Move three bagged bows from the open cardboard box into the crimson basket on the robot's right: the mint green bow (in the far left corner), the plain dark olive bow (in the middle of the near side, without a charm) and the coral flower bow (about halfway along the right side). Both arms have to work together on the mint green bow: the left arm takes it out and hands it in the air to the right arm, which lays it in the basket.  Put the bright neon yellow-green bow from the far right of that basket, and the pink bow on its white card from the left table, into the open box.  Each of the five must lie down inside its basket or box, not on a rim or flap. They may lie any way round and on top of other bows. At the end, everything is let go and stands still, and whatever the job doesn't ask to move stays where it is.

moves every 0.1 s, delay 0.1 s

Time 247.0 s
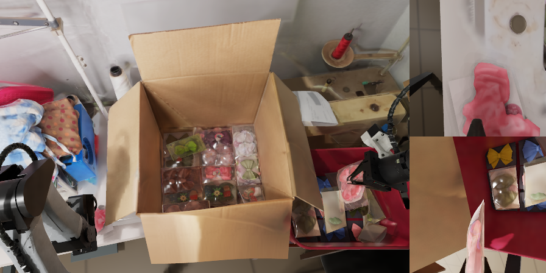C563 R580666304461592507590539483010 L400733285460590514481477595000

R519576509508499515492 L500499500500500500540
R510577510509501515492 L502501502498497497540
R505577513510502514492 L503503505497494494517
R497571516510502513492 L505505506495492491519
R492566519510503512492 L508507503493490488511
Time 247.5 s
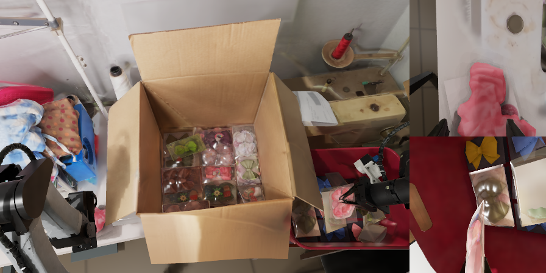C563 R588701301446584507581554477010 L400733287461591513480478595056

R488552520510502509492 L510508498491489486515
R487542520510502507492 L512509495490488486510
R488529518509502505492 L512509493490489486511
R488522515507501505492 L513509491490490487506
R490512510505501505492 L511508486492492490500
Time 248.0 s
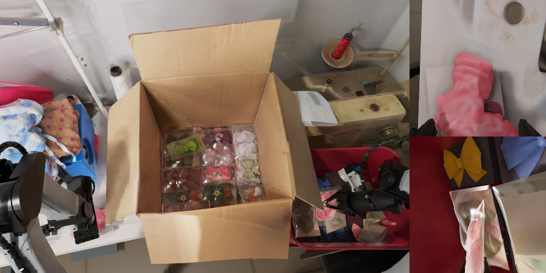C563 R585722305441580512577560479010 L400734293469595505468485594077

R492506507503501505492 L510508484493494492500
R493501504502501505540 L509509483494496494500
R492500502501501505540 L507508486495496495500
R491500501500501506530 L507508488496497495500
R491499500500501506500 L506508488496497495500
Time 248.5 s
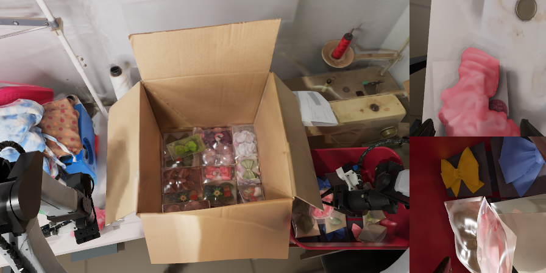C563 R585724307442580515578560480047 L401734292473596501464489593078

R492500499500501505500 L505506491497498496500
R495500499500500504500 L503503495498498498500
R497500499 L502501498
hold
hold
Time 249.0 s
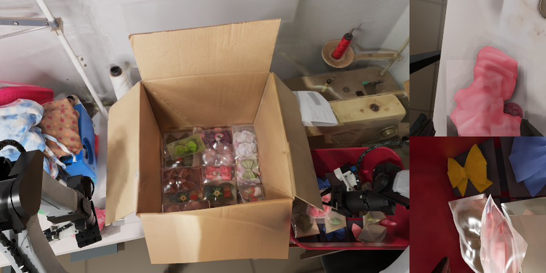C563 R583724307438577516574564480050 L403736289477597496461494592078

hold
hold
L500503502
L500506502
L500507502
L499507503
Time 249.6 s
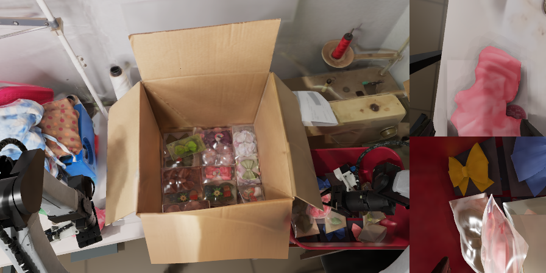C563 R583724307437576516574564480050 L403737289477597495461496592078

L498507505502500500500
L498505507
L498506507
L498507506
L498508506
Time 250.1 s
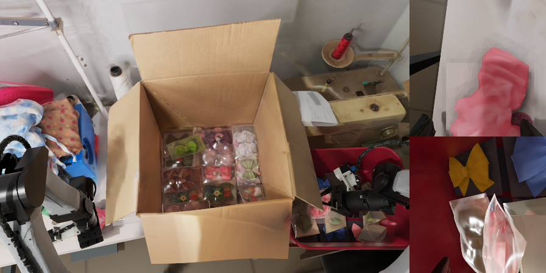C563 R583724307437576516574564480050 L403740289477597494461497592078

L498508505
L498508505
L498508504
L500500500500500500500
L500500500
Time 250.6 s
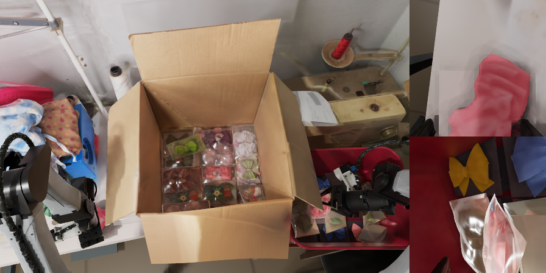C563 R583724307437576516574564480050 L402743289476597494460496592078

hold
hold
R509490498 L501499500500500500495
R517480496 L501499500500500500495
R525467494 L501499499500500500493
R530456493 L501499498500500500493
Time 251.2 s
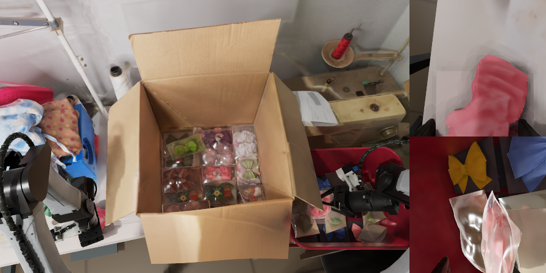C563 R585722306437576515573565479050 L402743290476597495460495591074

R527443491 L501499498500500500493
R522436487 L501499498500500500493
R514437484498497500500 L500499499500500500493
R509442484497497501500 L500499500500500500493
R504456484496498502500 L500499501500501500493
